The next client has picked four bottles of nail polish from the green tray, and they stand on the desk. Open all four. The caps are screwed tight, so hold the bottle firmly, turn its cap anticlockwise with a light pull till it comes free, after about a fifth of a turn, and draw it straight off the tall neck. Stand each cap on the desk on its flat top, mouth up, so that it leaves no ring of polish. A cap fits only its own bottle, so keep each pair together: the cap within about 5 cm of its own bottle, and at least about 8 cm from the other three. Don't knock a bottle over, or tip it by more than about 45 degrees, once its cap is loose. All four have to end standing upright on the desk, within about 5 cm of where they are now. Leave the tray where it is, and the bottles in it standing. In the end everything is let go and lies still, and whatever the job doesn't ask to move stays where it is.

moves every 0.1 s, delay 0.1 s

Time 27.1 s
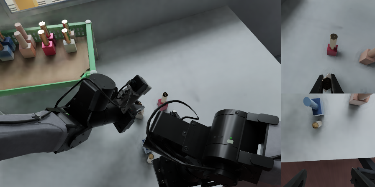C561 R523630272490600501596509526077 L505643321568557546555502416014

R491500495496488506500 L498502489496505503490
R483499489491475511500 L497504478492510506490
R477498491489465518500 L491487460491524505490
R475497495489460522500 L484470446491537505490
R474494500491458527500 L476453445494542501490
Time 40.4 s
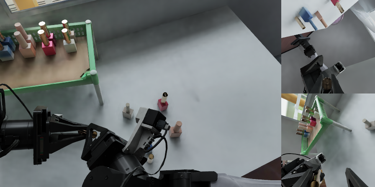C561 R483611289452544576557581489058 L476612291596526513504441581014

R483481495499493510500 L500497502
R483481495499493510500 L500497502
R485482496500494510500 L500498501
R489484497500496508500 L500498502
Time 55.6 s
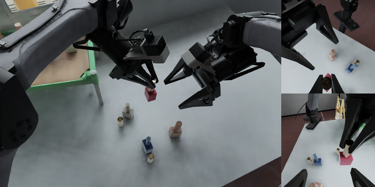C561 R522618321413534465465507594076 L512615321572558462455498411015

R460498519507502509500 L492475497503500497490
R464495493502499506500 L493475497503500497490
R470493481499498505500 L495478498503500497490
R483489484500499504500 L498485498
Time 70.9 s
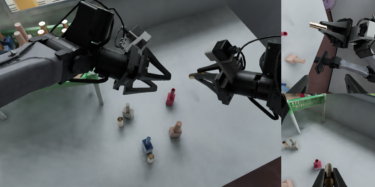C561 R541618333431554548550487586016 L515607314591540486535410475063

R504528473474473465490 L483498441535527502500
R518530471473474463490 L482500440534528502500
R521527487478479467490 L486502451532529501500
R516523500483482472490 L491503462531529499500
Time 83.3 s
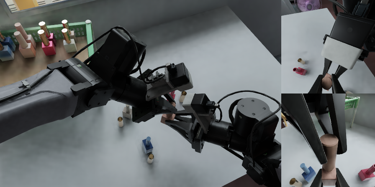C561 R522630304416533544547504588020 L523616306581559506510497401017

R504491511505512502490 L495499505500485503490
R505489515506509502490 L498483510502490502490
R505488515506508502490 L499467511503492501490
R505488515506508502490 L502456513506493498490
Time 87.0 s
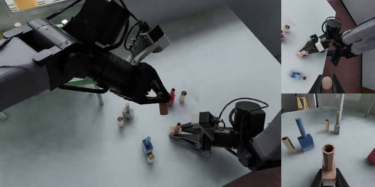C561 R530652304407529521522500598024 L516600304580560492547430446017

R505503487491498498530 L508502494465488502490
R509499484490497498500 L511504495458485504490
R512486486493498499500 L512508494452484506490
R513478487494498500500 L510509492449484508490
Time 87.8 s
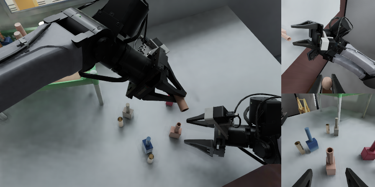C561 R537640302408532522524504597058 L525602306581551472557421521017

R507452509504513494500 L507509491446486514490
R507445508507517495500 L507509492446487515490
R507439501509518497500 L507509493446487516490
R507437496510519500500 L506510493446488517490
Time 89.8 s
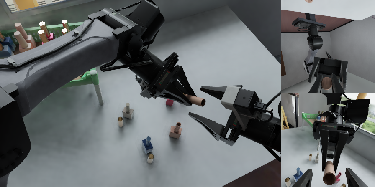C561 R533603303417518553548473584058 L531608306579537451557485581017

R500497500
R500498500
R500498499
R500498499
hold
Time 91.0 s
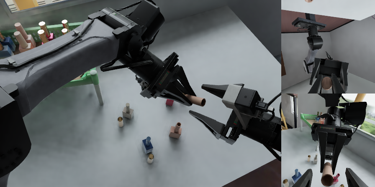C561 R533602304417517554548472583040 L531608306579537451557485581017

R499501500499499500460
R499502500499499500480
R500501501500500500483
R500500500500500500483
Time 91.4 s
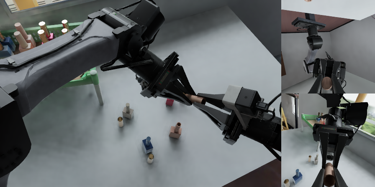C561 R533602303417517553547472584017 L531607306579537451557484581017

R500500500500500500483
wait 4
R503512493495498496490 L493501498500501501540
R506523485490497492490 L487501496500503502540
R514534484484498483490 L476497508508502502538
R520540484480498475490 L466492522516500502509
R525544487475499468490 L453485532526498502500
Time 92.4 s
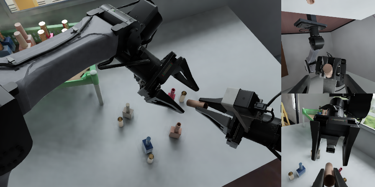C561 R536605302420530552545474585017 L527606309579539452558479579063

R527551488471499464490 L445481535533497504500
R529562488465500460490 L439476529537498507500
R532564487463500458490 L436464523541499507500
R526556493468500461490 L433456520544501508500
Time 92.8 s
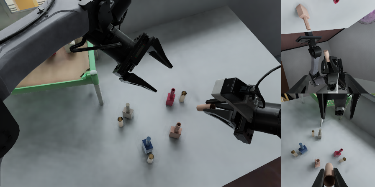C561 R542613304437566540540483590017 L511604322579553470555460573063

R519548499473499466490 L432455520546501510500
R504548503482499476490 L429467518545502514500
R493548507490499486490 L426478516544502517500
R487556500494499492490 L423487510541503521500
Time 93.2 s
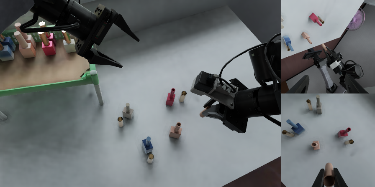C561 R543626308456587523535493593017 L491593331576565497557436552063

R484563497495500495490 L420494505538503524500
R490563486492500495490 L423497500533502525500
R495556483491499495490 L426496497529501525500
R500538485493500496490 L444494495523500519500
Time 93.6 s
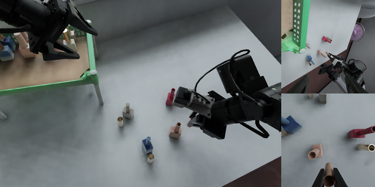C561 R538642307459589518533496594017 L468593332562576517569436534063

R503528485494500496490 L459493495517500514500
R505520486494500497490 L477493497512501510500
R506518485494500497490 L486494500510501507500
R506518484493500496490 L490495499508500506500
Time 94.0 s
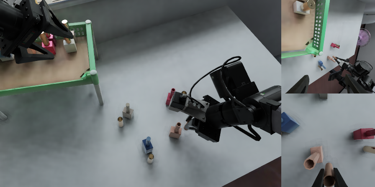C561 R537644308459589518533496594017 L461592331556579524574439529063

R507518483493500496490 L491494499507500505500
R507518483493500496490 L491493500507499505500
R507518483493500496490 L491492500508499504500
R506516485494500497490 L493492500507499503500
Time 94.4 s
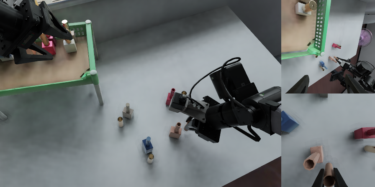C561 R538647306460590516533498594017 L460592331554580525575440528063

R504509490496500498490 L495494501505500502500
R502504495 L498497502503500501500
R501501497 L499501503
R501501498 L500501502
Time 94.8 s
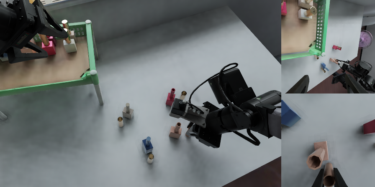C561 R539649304461591514533500594017 L458590331553580529576440525063

R501501498
R501501498
R501501498
R501501498
R501501498
R500501498
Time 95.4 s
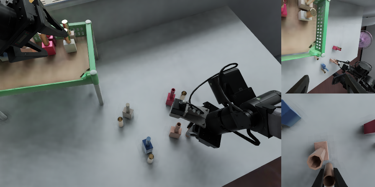C561 R539649304461591514533500594017 L458590331553580530576440524063

hold
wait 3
R500500499499499499539
R501500498499499499539
R505498492496499498530
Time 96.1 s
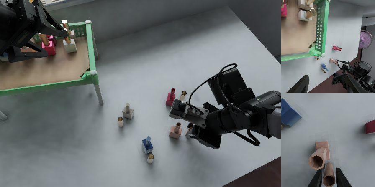C561 R539649303462592512533501594053 L458590331553580530576440524063

R508495486494499497500
R513477482493498496500
R515458482493498497500
R511430496500499500500
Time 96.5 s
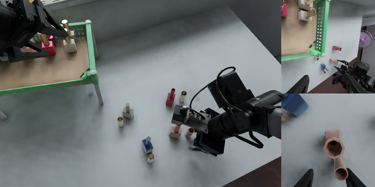C561 R542647297466594502532509594055 L458590331553580530576440524063

R508414506506499503500
R505424511508500504500
R503440510509500504500
R502466503505499503500
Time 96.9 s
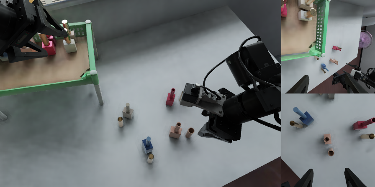C561 R542625302464593511533502594055 L458590331553580530576440524063

R502479501503499502500
R502484502503499502500
R500484505505499503500
R499483507506499503500
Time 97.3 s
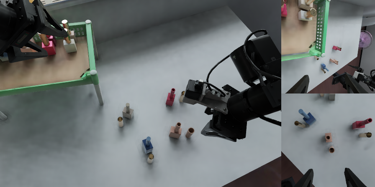C561 R543624300465593509533504594055 L458590331553580530576440524063

R499483507506499504500
R499485506505499503500
R499490503503499503500
R498495500
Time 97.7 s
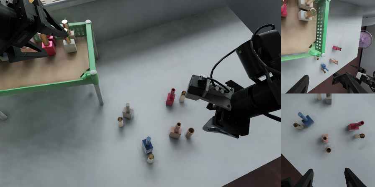C561 R543620302463592513533500594055 L458591331553580530576440525063

R498499499
hold
hold
hold
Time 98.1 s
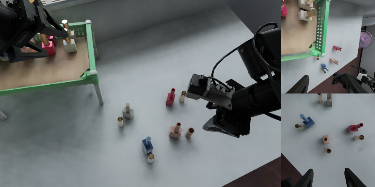C561 R543620302462591513532500595055 L458591331553580529576440525063

hold
hold
hold
hold
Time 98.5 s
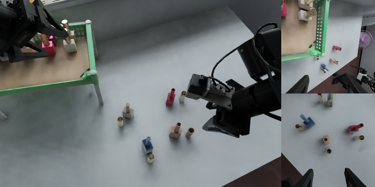C561 R543620302461591512532501595055 L458591331553580529576440525063

hold
hold
hold
hold
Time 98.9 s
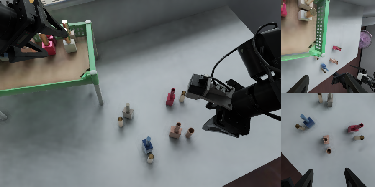C561 R543620302461591512532501595055 L458591331553580529576440525063

hold
hold
hold
hold
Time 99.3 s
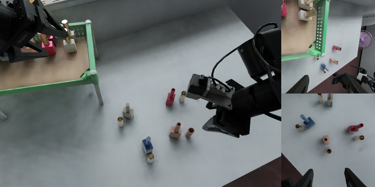C561 R543620302461591512532501595055 L458591331553580529576440525063

done
